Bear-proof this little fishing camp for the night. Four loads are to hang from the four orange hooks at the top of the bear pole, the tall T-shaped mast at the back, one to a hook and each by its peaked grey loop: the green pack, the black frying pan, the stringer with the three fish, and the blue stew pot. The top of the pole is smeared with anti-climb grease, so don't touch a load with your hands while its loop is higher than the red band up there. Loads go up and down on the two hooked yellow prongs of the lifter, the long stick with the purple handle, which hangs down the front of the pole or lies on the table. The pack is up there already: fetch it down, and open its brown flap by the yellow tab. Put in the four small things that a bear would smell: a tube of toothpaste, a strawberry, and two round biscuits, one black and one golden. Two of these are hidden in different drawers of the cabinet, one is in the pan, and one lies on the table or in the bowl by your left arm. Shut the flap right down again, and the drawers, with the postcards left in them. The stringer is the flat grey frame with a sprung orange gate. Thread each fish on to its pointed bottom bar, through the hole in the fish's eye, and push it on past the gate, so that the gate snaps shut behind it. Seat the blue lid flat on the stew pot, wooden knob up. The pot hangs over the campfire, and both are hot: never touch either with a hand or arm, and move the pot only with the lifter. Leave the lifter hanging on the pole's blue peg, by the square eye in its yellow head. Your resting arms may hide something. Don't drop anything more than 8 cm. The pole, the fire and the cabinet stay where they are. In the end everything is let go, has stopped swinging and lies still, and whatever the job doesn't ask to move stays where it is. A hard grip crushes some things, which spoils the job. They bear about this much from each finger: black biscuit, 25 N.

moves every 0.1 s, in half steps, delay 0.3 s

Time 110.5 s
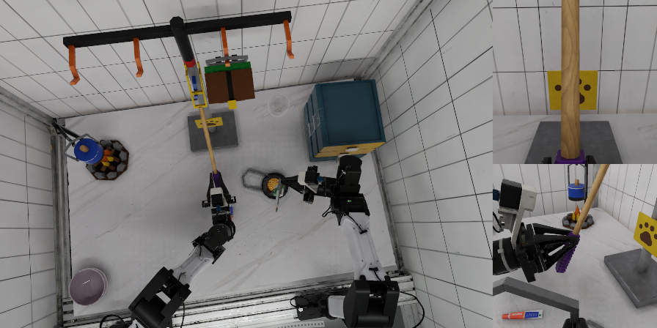C579 R526736284402515516517502599004 L478750292485493599599502515020

L501476478
L501478482
L499478483
L499478483
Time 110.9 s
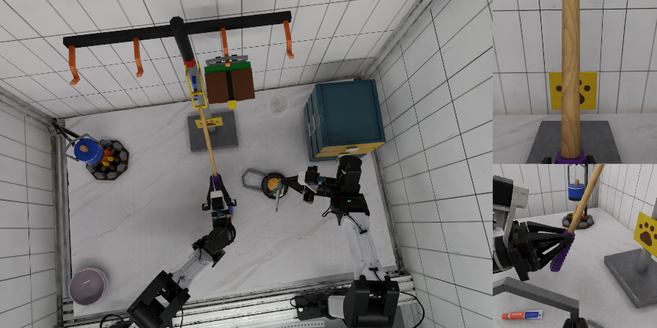C579 R526736284402515516517502599004 L478749290485493599599502515020

L499480483
L501480487
L501486493
L497492499
hold
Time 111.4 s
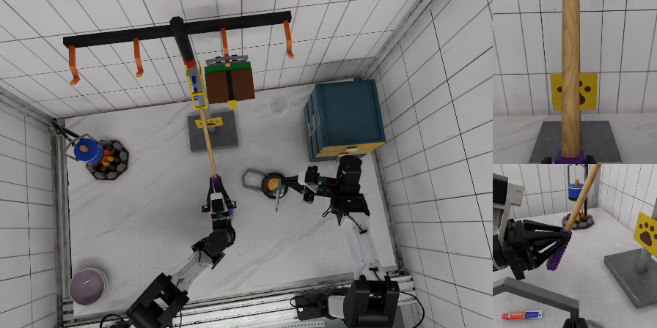C579 R526736284402515516517502599004 L478747288485492599599503515020

hold
hold
L498500501501500497490
hold
